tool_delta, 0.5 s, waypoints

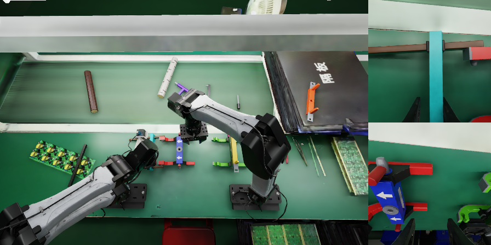R 32 682 196, 6 96 -26, 99 -4 10, 44. L -164 738 161, 9 89 45, 99 -11 0, 27. Camera 773, -1 92 38, 100 2 0

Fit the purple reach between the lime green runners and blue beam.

R499501499500500500499 L513507461497502500501
